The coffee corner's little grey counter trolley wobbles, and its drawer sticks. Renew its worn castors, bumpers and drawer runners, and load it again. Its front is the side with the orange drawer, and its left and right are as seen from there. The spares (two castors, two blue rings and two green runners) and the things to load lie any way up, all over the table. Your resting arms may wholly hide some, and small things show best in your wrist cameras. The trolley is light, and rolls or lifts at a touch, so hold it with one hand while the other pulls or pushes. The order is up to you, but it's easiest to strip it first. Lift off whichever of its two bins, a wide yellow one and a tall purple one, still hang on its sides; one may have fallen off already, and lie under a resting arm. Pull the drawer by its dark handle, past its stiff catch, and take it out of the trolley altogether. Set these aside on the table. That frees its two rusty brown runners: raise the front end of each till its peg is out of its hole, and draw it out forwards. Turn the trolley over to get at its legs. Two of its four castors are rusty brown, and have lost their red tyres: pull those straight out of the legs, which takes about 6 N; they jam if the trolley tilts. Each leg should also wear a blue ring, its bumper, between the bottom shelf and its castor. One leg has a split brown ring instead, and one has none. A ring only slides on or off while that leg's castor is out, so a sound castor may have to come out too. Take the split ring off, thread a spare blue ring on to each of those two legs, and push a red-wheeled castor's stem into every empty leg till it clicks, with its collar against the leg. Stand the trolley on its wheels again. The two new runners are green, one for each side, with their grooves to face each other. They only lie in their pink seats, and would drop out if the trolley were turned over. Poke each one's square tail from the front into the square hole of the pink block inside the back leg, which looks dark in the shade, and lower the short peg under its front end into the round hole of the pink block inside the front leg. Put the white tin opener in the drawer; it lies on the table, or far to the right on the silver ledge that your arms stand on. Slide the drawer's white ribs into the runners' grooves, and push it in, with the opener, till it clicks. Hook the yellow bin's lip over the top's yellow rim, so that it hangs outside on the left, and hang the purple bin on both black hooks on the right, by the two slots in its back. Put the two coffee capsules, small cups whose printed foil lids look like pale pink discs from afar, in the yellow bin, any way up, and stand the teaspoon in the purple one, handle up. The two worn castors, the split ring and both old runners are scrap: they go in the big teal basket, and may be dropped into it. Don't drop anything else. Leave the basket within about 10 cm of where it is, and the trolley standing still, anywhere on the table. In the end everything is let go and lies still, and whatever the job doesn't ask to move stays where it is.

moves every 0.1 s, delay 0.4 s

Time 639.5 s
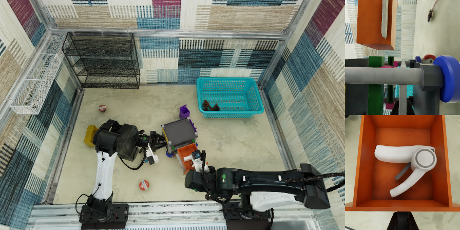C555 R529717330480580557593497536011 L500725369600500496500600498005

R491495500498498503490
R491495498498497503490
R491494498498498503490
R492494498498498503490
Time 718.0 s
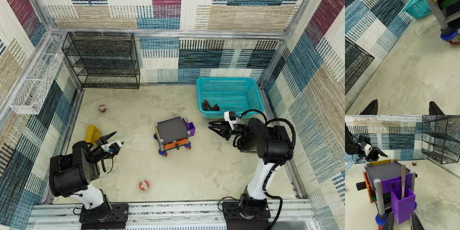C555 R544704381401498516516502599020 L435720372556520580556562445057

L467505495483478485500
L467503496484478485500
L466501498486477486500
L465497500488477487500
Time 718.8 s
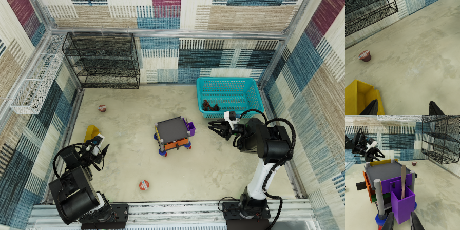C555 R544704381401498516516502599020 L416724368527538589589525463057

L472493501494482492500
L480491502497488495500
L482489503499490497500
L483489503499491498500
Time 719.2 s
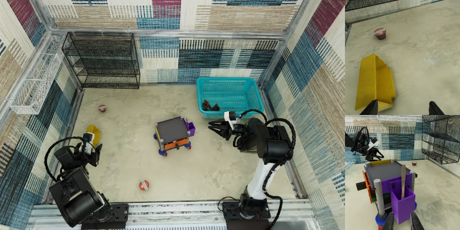C555 R544704381401498516516502599020 L407726366513546588598509481057

L482488504500491499500
L482487504500491499500
L483488504500491499500
L483488504500491499500
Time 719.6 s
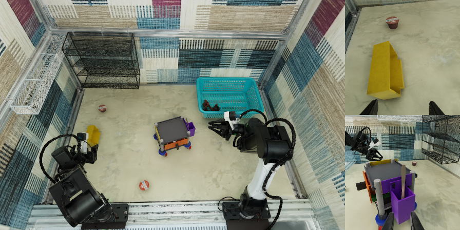C555 R544704381401498516516502599020 L403727365507550586600501491057

L485488504500492500500
L487488505501494501500
L489487505502496502500
L491486506502498503500
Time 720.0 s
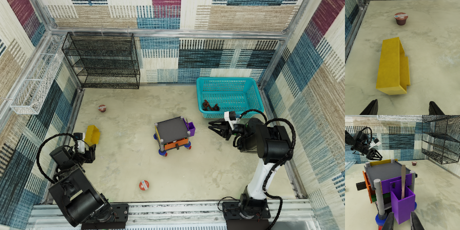C555 R544704381401498516516502599020 L400728365503553585600497498057

L491486506503498503500
L492486506503498503500
L492486506503498503500
L493487505503499503500
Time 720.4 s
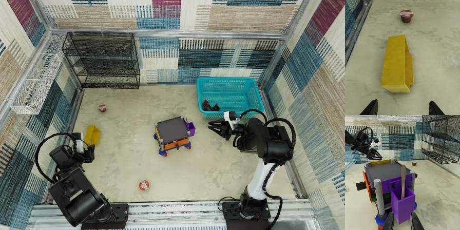C555 R544704381401498516516502599020 L399728364501554584600495502057

L495490504502499503500
L498494501
L500497500
hold
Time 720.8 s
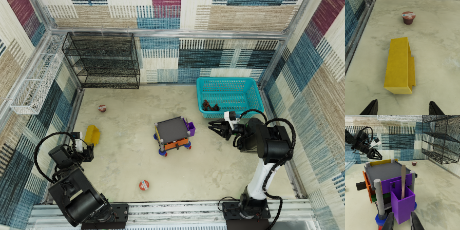C555 R544704381401498516516502599020 L398726365499553585600497503057

hold
hold
hold
L503495503497499506470
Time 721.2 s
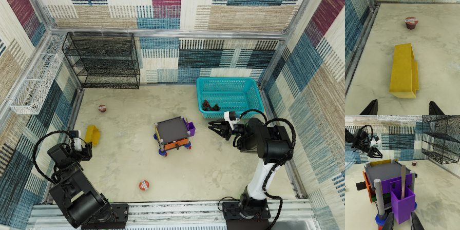C555 R544704381401498516516502599020 L397724366497552585600499504057

L504490506494496513470
L504485509492494518484
L499485508490491521500
L495491504488489522500
L493496502486487523500
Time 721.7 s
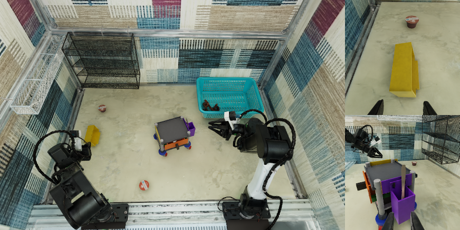C555 R544704381401498516516502599020 L398723367495554584600503504028

L492498501486487524500
L490497501487487525500
L489497501488487525500
L488499502487486526500
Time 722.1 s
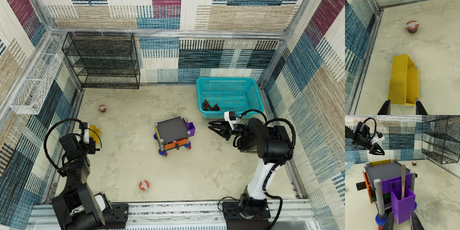C555 R544704381401498516516502599020 L402718371481558579597523507028

L489501502487486526500
L489500502487486526500
L489500501488486527500
L490500502488487527500
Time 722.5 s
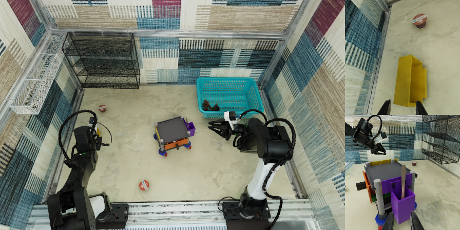C555 R544704381401498516516502599020 L403716373463560571589545509028

L491501502489487527500
L491500503490487527500
L492500504491487527500
L493501504492487527500
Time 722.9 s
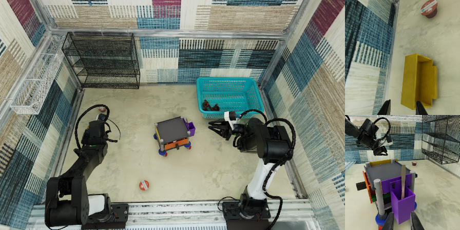C555 R544704381401498516516502599020 L404718376444557560575565509028

L494502504492488527500
L494502502493489525500
L494501501494490521500
L494499500496491518500
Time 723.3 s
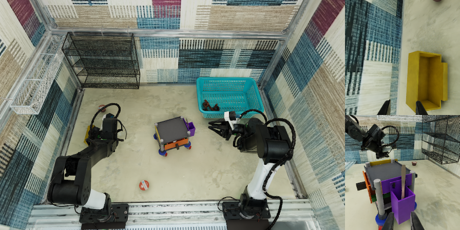C555 R544704381401498516516502599020 L404720378427548549557582505028

L496500500496492516500
L497502499496493516500
L498505499495494515500
L498504498495494514500
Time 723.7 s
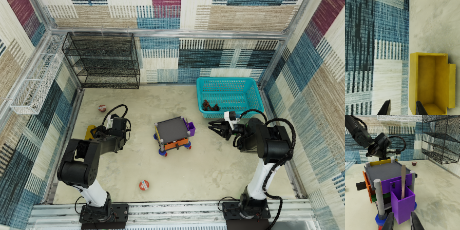C555 R544704381401498516516502599020 L404722380416537541541591502028

L497502497496495510500
L497499496498496508500
L497499495498497506500
L498501495498497506500
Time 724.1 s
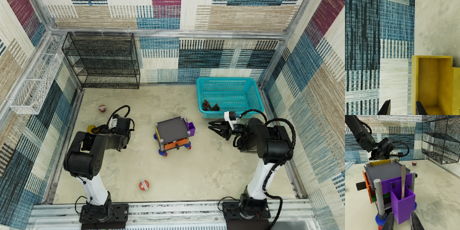C555 R544704381401498516516502599020 L404724382412529536531595500028

L498502494497498505500
L498502495497498504500
L499502496498499503500
L499502497
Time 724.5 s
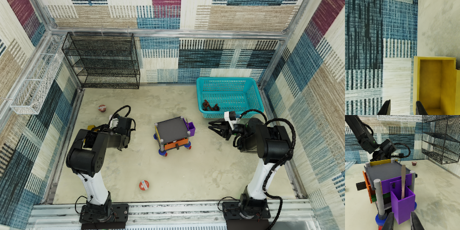C555 R544704381401498516516502599020 L404723382410526535528596501028

L500502498
L500502498
L500502498
L500502498
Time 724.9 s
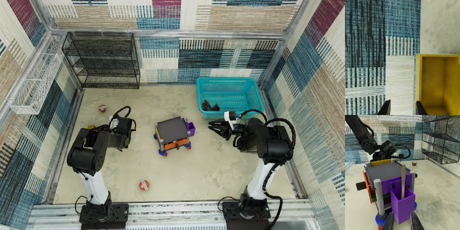C555 R544704381401498516516502599020 L404723381409523533524597500028

L500503498
L500502498
hold
hold
hold
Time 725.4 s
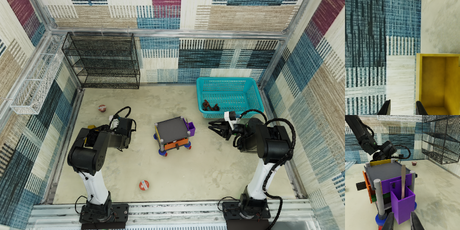C555 R544704381401498516516502599020 L404723381408523533524597499028

hold
L496505501
L493509501501499499500
L491513502
L490514504
L490514505
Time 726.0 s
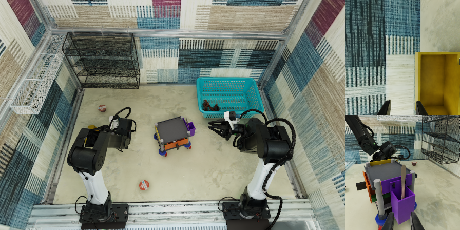C555 R544704381401498516516502599020 L404724381408523533524597499028

L490513506503500498500
L494509506503501498500
L493506507502501498500
L493503509502502498500
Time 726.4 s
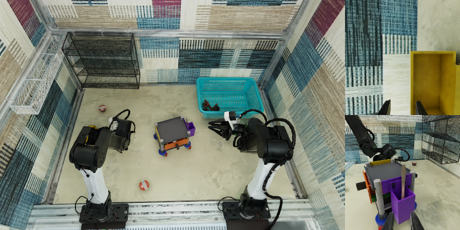C555 R544704381401498516516502599020 L402728380408522532523597499028

L491503509502502498500
L490504508501502498500
L493504507501502497500
L493504508501502497500
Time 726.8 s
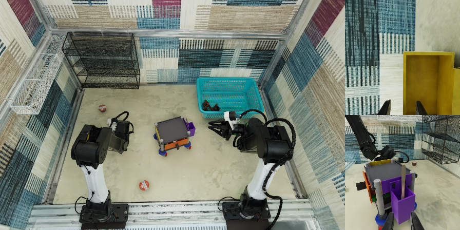C555 R544704381401498516516502599020 L400730381407521531522597500028

L493504508501502497500
L494504508501502498500
L495503507
L498502506501502498500
